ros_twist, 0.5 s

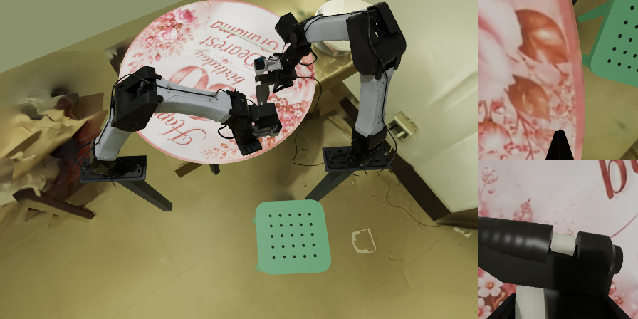R 306 -150 28, -8 40 -91, 98 17 -1, 72. L 47 -51 19, -6 -14 -99, -95 -31 10, 0. Camera -304 -16 863, 35 0 -94, -4 -100 -2

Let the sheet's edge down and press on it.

right_twist: {linear: {x: 0.001, y: 0.002, z: 0.001}, angular: {x: 0.02, y: 0.00, z: 0.00}}
right_gripper: {position: 0.070}
left_twist: {linear: {x: -0.001, y: 0.001, z: 0.001}, angular: {x: 0.00, y: 0.00, z: 0.00}}
left_gripper: {position: 0.000}
